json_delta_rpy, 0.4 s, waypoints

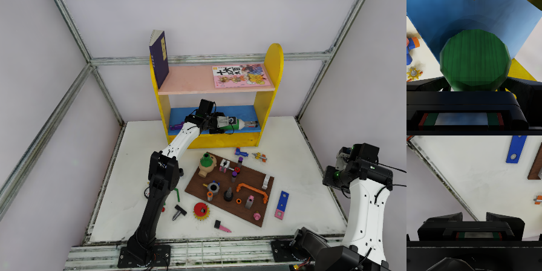R 192 -426 217, 36 -23 -91, 48 88 -3, 38. L 539 -59 186, 43 -70 -57, 80 0 60, 55. Camera -118 62 877, 65 -1 -76, -3 -100 -2

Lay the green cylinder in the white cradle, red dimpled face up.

{"right": {"position": {"x": 0.0, "y": 0.1, "z": -0.1}, "rotation": {"roll": 0.5, "pitch": -0.1, "yaw": -0.4}}, "left": {"position": {"x": -11.8, "y": -0.9, "z": 18.8}, "rotation": {"roll": -0.4, "pitch": 0.1, "yaw": -0.2}, "grip": 0.45}}
